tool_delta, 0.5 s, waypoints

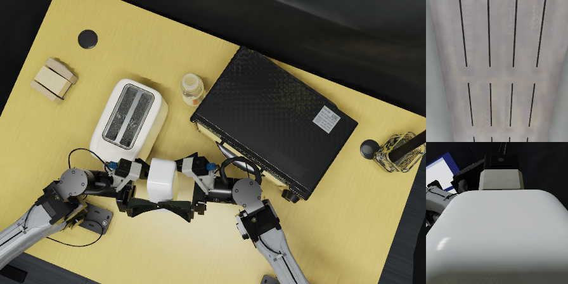R -102 905 -12, -99 1 10, 10 45 89, 91. L -118 946 -27, 99 1 -12, -11 -43 -89, 71. Camera 1216, 0 100 9, 100 0 0

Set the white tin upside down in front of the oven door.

R511503501498502497440 L500501500500500500459
